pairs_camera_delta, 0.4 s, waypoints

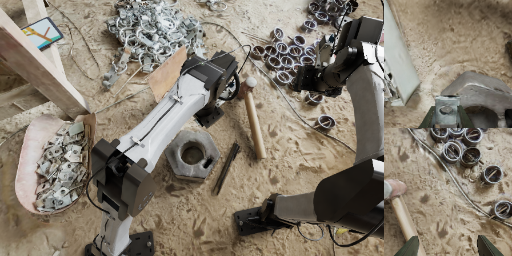R 339 -126 595, 8 -4 100, 98 17 -8, 63. L 34 -33 629, 2 27 96, 63 75 -22, 25. Camera 682, 0 -41 -91

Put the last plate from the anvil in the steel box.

R: position x=+0 y=+0 z=+0 rotation rx=+0.0 ry=+0.1 rz=+0.1 grip=+1 | L: position x=-32 y=-137 z=+49 rotation rx=+17.0 ry=+1.9 rz=-13.3 grip=-6
